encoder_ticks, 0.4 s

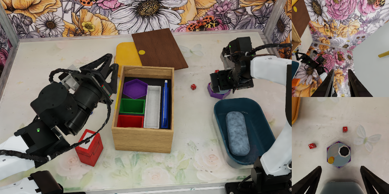R joints 4 92 54 -23 1 -2, 375 -283 72, 47 0 -88, 9 -100 5, 91. L joints -53 42 29 22 -21 -105, 234 102 348, 85 -51 15, 4 34 94, 32. Camera -240 47 813, 61 -4 -79, -6 -100 0
2090,3098,2665,1781,2063,2025,91,1451,2522,2378,2301,1808,859,32

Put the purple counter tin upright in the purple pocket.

2083,3097,2648,1815,2029,2022,92,1451,2522,2378,2301,1808,859,33
